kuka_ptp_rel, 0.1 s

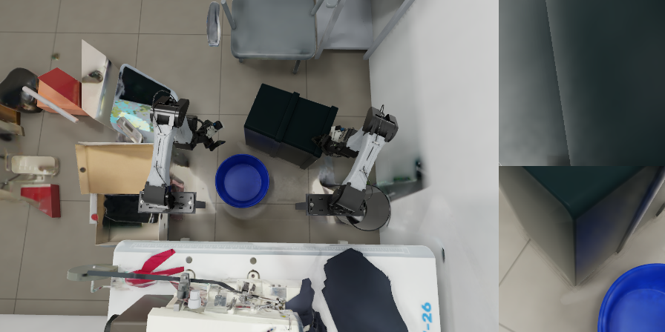R joints 173 168 59 51 40 44, -337 -157 470, -31 69 -66, 90 44 4, 88. L joints 155 178 70 27 -45 10, -321 331 412, -41 -59 -70, 35 60 -72, 56. Camera 18 -6 1705, -16 0 -99, -2 100 0

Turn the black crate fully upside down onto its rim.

R: GRIP(89.3)
L: PTP_REL {A1 -0.05, A2 0.03, A3 0.19, A4 -0.35, A5 -0.06, A6 -0.15}
L: GRIP(55.1)
